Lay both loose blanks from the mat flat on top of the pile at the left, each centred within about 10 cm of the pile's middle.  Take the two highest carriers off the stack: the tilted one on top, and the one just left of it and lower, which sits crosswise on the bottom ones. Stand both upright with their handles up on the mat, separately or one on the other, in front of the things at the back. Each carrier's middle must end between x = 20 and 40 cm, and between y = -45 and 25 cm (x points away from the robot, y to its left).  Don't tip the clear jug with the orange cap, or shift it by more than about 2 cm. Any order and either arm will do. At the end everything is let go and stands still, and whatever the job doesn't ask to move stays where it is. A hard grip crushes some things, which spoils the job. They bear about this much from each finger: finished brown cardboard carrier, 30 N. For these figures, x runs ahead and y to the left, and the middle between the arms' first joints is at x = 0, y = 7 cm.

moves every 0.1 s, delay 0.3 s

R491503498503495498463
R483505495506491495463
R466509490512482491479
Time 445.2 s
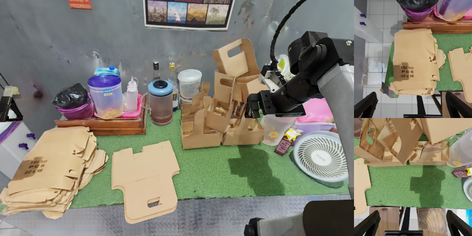C542 R568580344497588547600498508093 L391577328493587548599501511093

R456506488518475487500
R448506488523471485500
R447506491526469483500
R446509493527469482500
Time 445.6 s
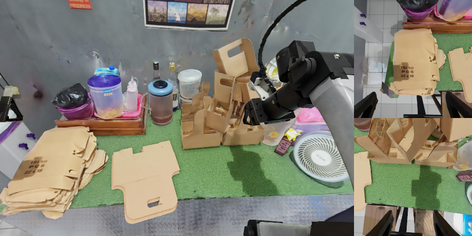C542 R558585340494586550596492525056 L391577328493587548599501511093

R447509493528470482500
R448511491530472482500
R450513488532474483500
R451517483533476483500
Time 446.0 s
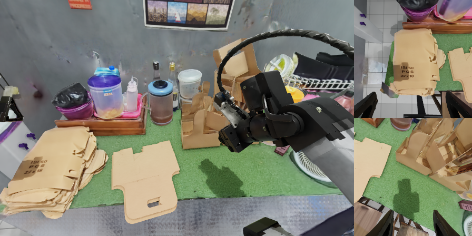C542 R538593331483576563575469558056 L391577328493587548599501511093

R452519480534478484500
R453522476536480484500
R455525472536482485500
R457528468537483487500
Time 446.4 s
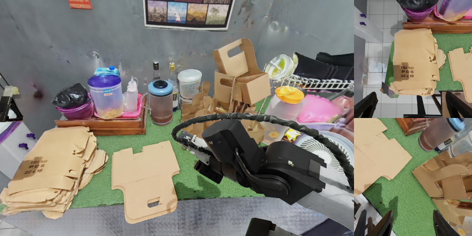C542 R519605319470563572539440569056 L391577328493587548599501511093

R456529466536484488500
R457532464535485490500
R454530462533485493500
R460531467526489499500
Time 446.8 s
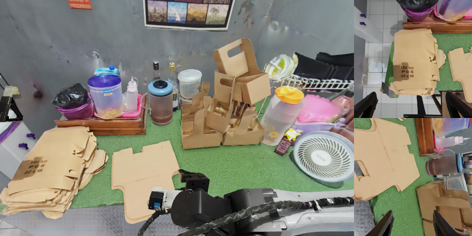C542 R506619307459548577507417555056 L391577328493587548599501511093

R464529472518493505500
R473519482510498511500
R480513488505501513500
R487499494502503513500
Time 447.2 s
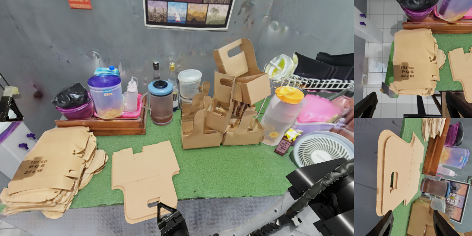C542 R494641293450533580475406523056 L391577328493587548599501511093

R492492497501503511500
R494489499500503510500
R496490499500502508500
R497492499501502506500
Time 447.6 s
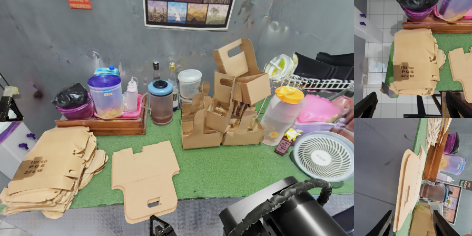C542 R490647290447528580478404519056 L391577328493587548599501511093

R498493500501502504500
R499495500501502503500
R499497500
hold
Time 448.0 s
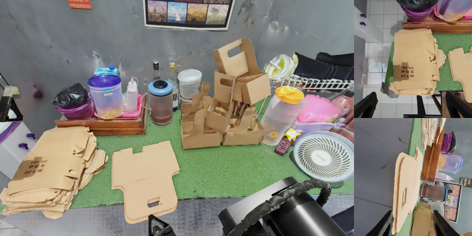C542 R489646290447525581484403520056 L391577328493587548599501511093

hold
hold
hold
R499511500
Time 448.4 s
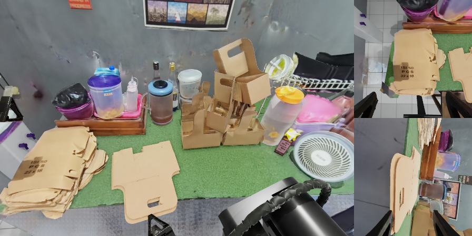C542 R489645290447524582487403519056 L391577328493587548599501511093

R498522501
R494532506
R489534510
R481521517499499503500
R474509522497498505500
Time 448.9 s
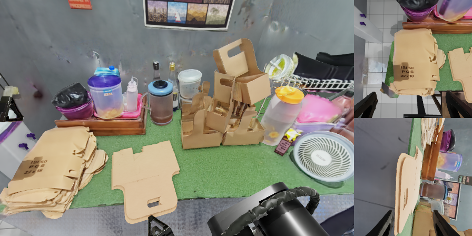C542 R489649290448524582484403518056 L391577328493587548599501511093

R469497524497497506500
R468494523498495505500
R472496520499494503500
R476498517499494501500
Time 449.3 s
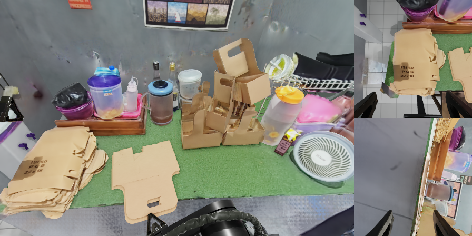C542 R485658297451524584484403518056 L391577328493587548599501511093

R483499509499494500460
R489500503499494499460
R494502499499495499462
R496502499499496499482
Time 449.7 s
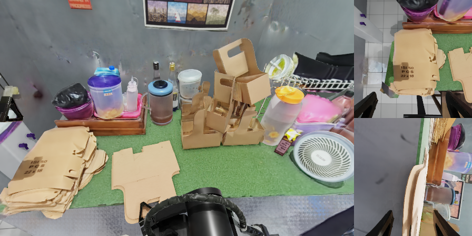C542 R478656304450523584487403519038 L391577328493587548599501511093

R498506499499495497490
R502516498497494492493
R502518497497494492494
R501518497496494493494
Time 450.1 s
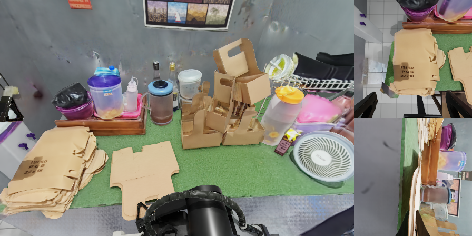C542 R476652304450518585494402517007 L391577328493587548599501511093

R503506497496494493494
R506495497496494493494
R507474497499494495494
R507458496503494497495
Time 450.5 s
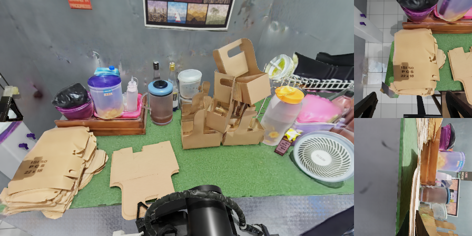C542 R476652305449517585494402516007 L391577328493587548599501511093

R504446496509494500495
R500434498514495504496
R495435499514496508496
R494435501513499512496
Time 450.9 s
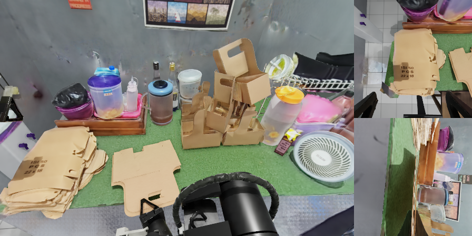C542 R480643305445521581488402518005 L391577328493587548599501511093

R494445501510501514496
R497455502508502513496
R498462502506503513496
R499463503504504514496
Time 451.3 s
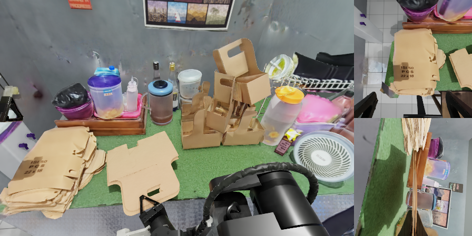C542 R480635304440517578484402509005 L391577328493587548599501511093

R498463502504504515496
R498463503503504516496
R498465503503505515496
R499470503502505514496
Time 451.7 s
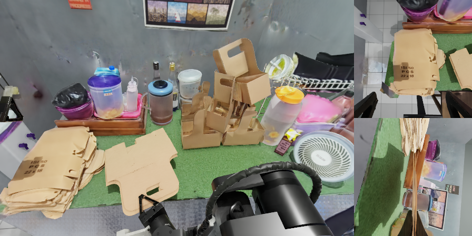C542 R479634303439515577482402505004 L391577328493587548599501511093

R498477502501503512496
R497484500500501509496
R497490499499500507496
R497494499499499504496
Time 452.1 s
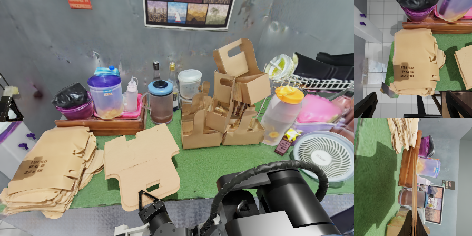C542 R480627305441508580490401503004 L391577328493587548599501511093

R498497498
R499500498
R499501498
R499503498
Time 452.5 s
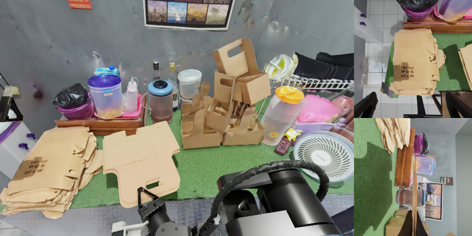C542 R479624305442505581495400503004 L391577328493587548599501511093

R499503499
R499503499
R499502499
R500502500
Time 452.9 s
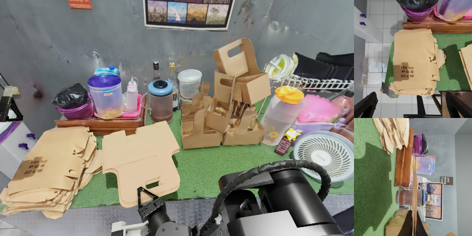C542 R479624305441505581496400503004 L391577328493587548599501511093

R500502500
R500502500
R501502500
R501502500
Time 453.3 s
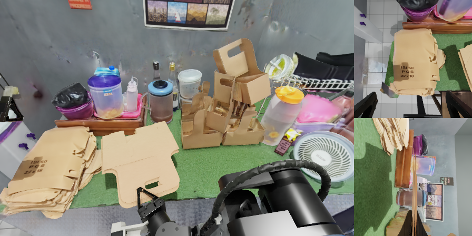C542 R479624304441505580496400503004 L391577328493587548599501511093

hold
hold
hold
hold
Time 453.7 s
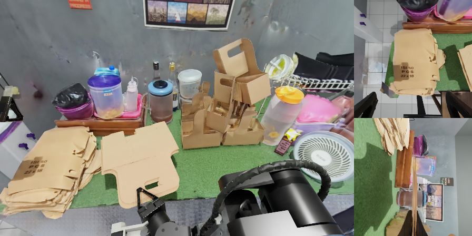C542 R479624304440505580496400503004 L391577328493587548599501511093

hold
R487500501501497500496
R474500502501494501496
R448499503501488501496
R428499503502484502496
R414499503502479502496
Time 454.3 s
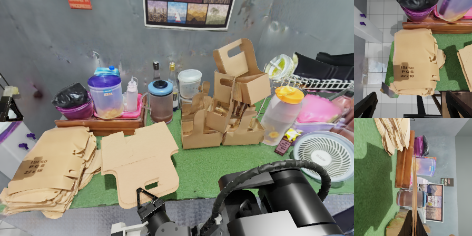C542 R478625304440505579496400503004 L391577328493587548599501511093

R407502501503476500496
R404504500504473499496
R403505499504473499496
R408511498504473498496
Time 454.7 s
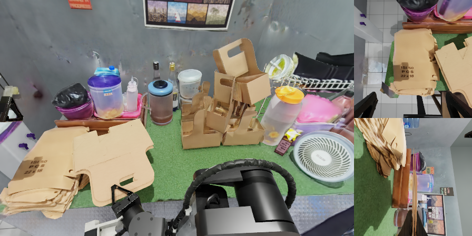C542 R456623305429502571500400503004 L391577328493587548599501511093

R413516497504474497496
R441532496503480495496
R466545496501487494496
R488546496501492495496
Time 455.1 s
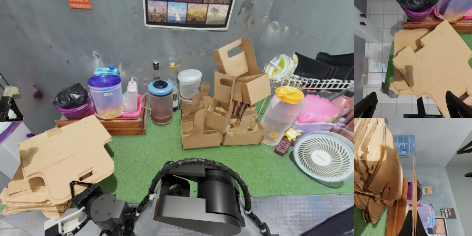C542 R423622306413497550503400501004 L391577328493587548599501511093

R495538499501496497496
R496518502
R497509503
R497508503
